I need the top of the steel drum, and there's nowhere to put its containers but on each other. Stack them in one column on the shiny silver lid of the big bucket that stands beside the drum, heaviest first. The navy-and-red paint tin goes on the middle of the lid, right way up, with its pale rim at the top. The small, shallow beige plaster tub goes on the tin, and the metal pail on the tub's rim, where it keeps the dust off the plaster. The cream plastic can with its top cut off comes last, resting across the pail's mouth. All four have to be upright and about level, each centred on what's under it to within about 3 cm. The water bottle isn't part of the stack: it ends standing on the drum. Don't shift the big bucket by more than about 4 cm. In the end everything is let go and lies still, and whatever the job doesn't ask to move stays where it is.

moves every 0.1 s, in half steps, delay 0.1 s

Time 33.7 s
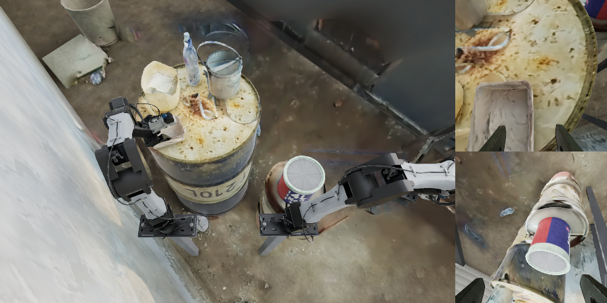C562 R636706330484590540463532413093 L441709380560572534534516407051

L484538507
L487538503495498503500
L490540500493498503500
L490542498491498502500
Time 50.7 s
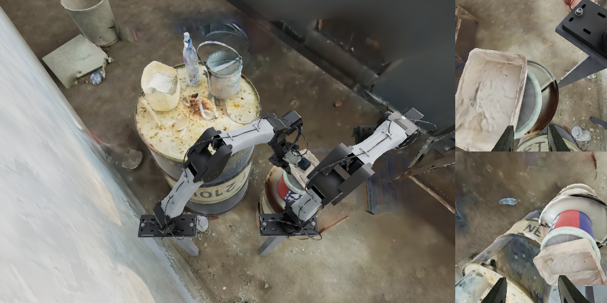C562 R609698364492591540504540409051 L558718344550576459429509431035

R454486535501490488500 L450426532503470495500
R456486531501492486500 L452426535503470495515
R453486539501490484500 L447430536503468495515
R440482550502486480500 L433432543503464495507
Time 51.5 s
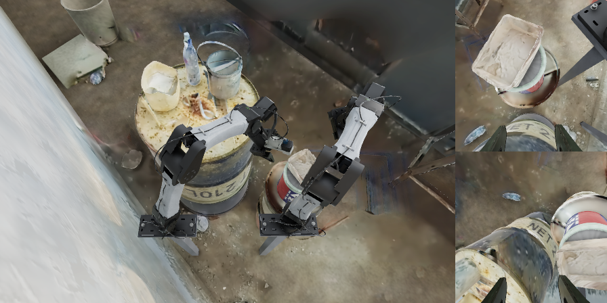C562 R592694380496591542526541413051 L541709355560576474452508413050

R462478535506492483500 L447444536506470493500
R466476536506494481500 L448444534506470493500
R461472547509492479500 L440448532506470493500
R448468560511486478500 L426448541505464495500
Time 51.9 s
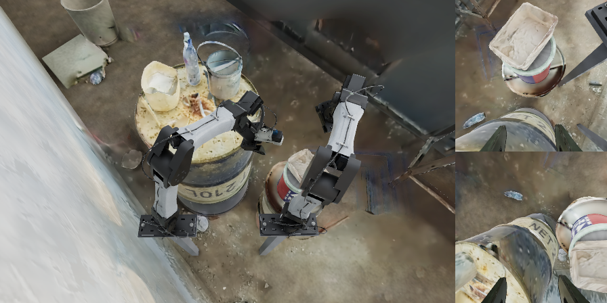C562 R583694387499590543536540416051 L533705361564575483465508407050

R468474544508492481500 L444450533505472495500
R468484544506492481500 L446450533508472493500
R463486549506492481500 L439454534506468493500
R448480562509488477500 L424452541506464493500
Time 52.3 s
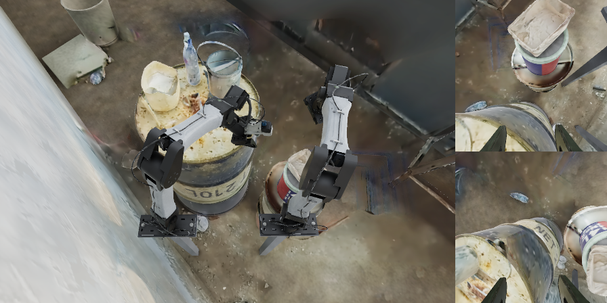C562 R575691395502588547546540421051 L524703368566575492479509403050

R466482544508492483500 L442452530507470495500
R468482544508494481500 L445454529507472495500
R463482549509492479500 L440458532508470493500
R448480562511488478500 L423458543506464493500
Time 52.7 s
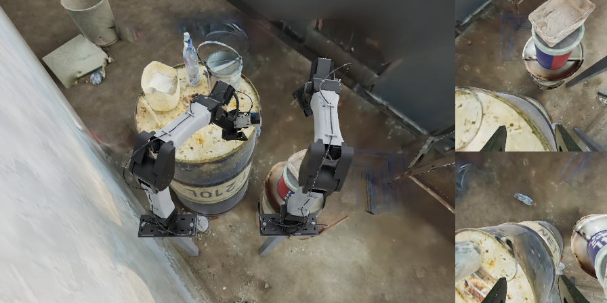C562 R568689402504587549554539425051 L516700373567574501491509401050

R462484545508492481500 L440458530505472495500
R464484543508492481500 L443458527507472495500
R460480551511490478500 L439458528508470493500
R446478562511486476500 L424456539508464493500
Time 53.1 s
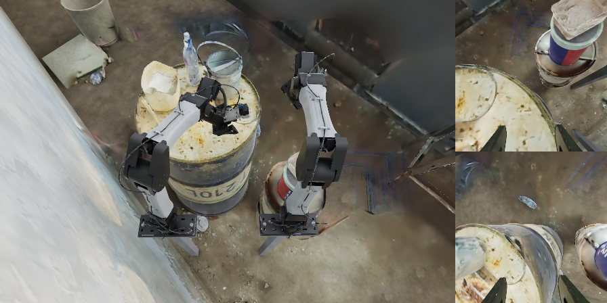C562 R559688409507585552562537431051 L507699380567573510506509401050

R462484543509490479500 L441458528507472495500
R464484543509490477500 L443460525507472495500
R458480550511488476500 L439460528509470496500
R444478561514482474500 L423456536510464494500
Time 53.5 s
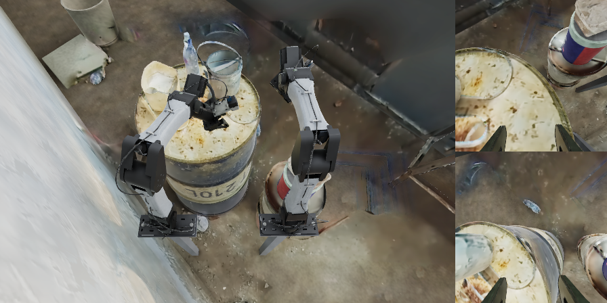C562 R550687418510582557570534438051 L496697387566572522522509403050

R458486542509486477500 L442460524507470495500
R460486541509488477500 L442462524507470495500
R456482550512486474500 L439462528507468495500
R442480561514482472500 L423460536509464496500
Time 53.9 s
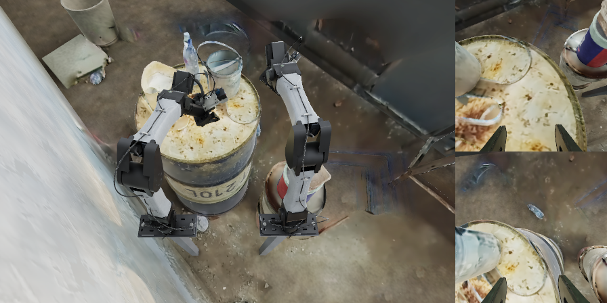C562 R541686426512578561578531445051 L487695393563571532536510407050

R456486542511486478500 L442462522507472495500
R459488540511488476500 L442460524509472496500
R455484548514486474500 L436458529509468496500
R442482561515482470500 L423456536509462496500
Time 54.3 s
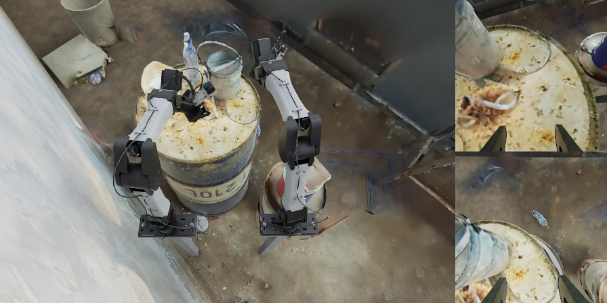C562 R533686432513575565584527453051 L478695398560570540547510412050

R454490541509486475500 L443458527509470496500
R457492540510486473500 L442456530509470496500
R455488548514486472500 L435456537509468496500
R445486556517482471500 L421454544511462496500
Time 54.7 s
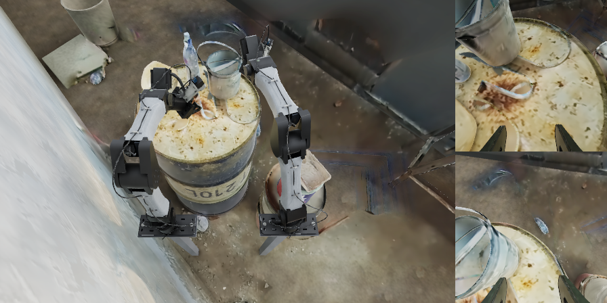C562 R524685442514569571591520463051 L468693404554568549561509421050

R441496555513480468500 L417454552511460496500
R443502553512480466500 L417456552510458494500
R450502553514482466500 L420458550510460494500
R466516546510486472500 L416458549510458494500
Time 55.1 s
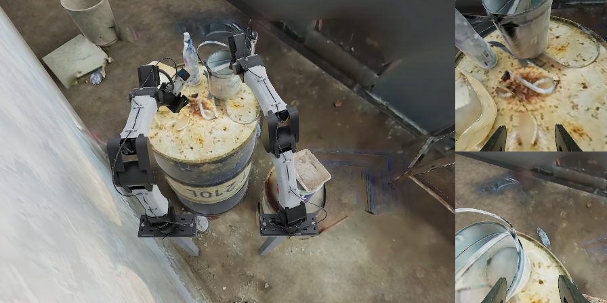C562 R514685451514562577596511474051 L455692411545566560574510433050

R481532541507490477500 L413456551510456494500
R492538535504494480500 L418456548511458496500
R497526522503498486500 L418456548511456496500
R502508511502500490500 L416458547511456494500
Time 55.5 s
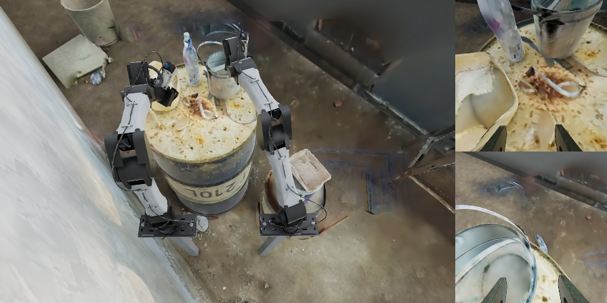C562 R510692457514559580598503480051 L443691419535564568585509449050

R501490506506500493500 L419458544510458494500
R501484504508500493500 L415460543510456494500
R501488504505502495500 L412458546511454494500
R502492498503502495500 L422456540511458494500
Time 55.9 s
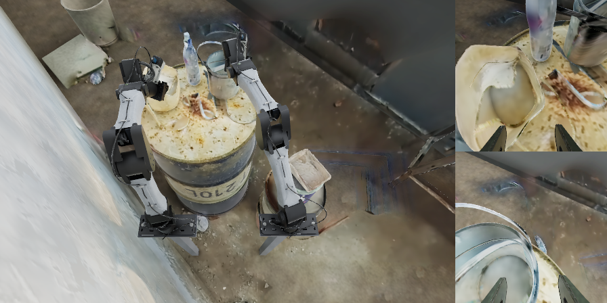C562 R510692458514558580598502482051 L434691425525563574593507463050

R504494499 L420458540511454494500
R502496498 L415458545513450495500
L428458538513456497500
L428464531511456494500
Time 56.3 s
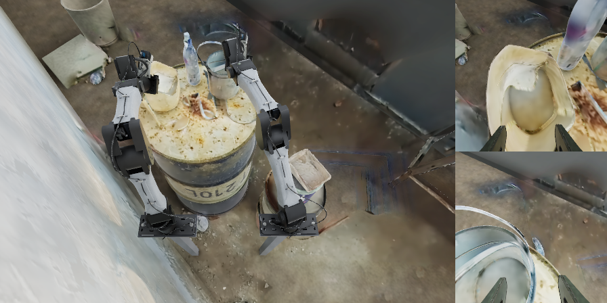C562 R511692459516557581598501480051 L423691432512560579598505482050

L432464530511456494500
R497496497 L432462532513458495500
R497494497 L446460521513466497500
R496492499 L459468518511474498500
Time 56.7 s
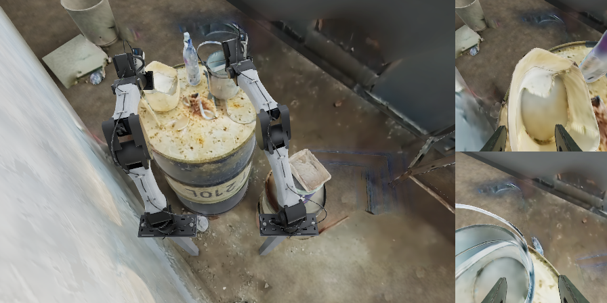C562 R511693459516557581598500480051 L414693438499559580600502500050

R496492499 L468470518512480501500
R496490499 L471474518512484503500
R498492500 L476476515510486502500
R498492500 L477476511510488502500
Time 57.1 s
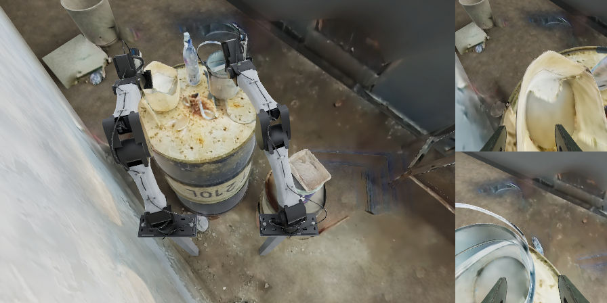C562 R511693459516557581598500480051 L412695440494559581600501506050

R500492500 L479474514510488502500
R500492500 L479474512510488502500
R500492500 L479476512508488502500
R500492500 L481470510508488502500
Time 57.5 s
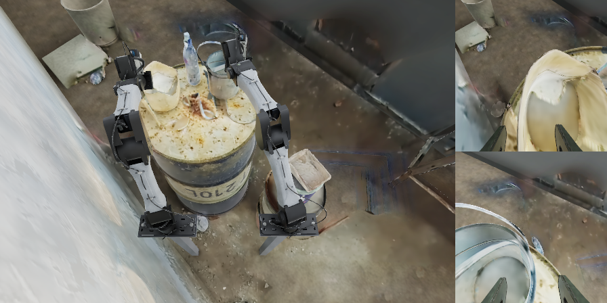C562 R511693459516557581598500480051 L410698441493559581600501508050

R500492500 L484464509510490502500
R500492500 L484456507512490503500
R500492500 L486452507512492503500
R500492500 L487456505510492502500
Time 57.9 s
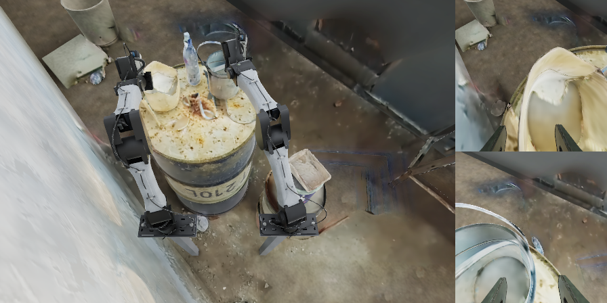C562 R511693459516557581598500480051 L410699442492559580600501510050

R500492500 L487456505510492502500
R500492500 L489458504510494502500
R500492500 L491466502508496502500
R500494500 L494472501506498501500
